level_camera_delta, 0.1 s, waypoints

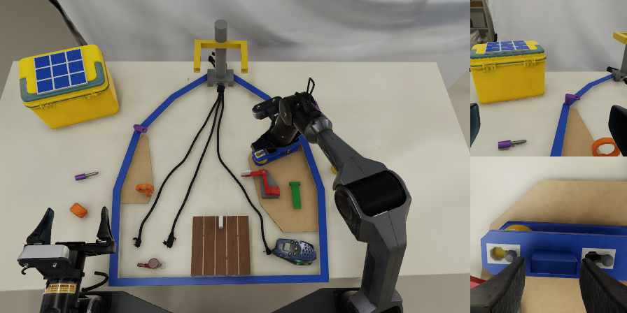R 147 786 404, -5 100 8, 90 1 43, 41. L -288 655 171, -5 9 99, 100 3 5, 99. Camera 857, 4 90 42, 100 -5 0

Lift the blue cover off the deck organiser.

R502508502502502501499
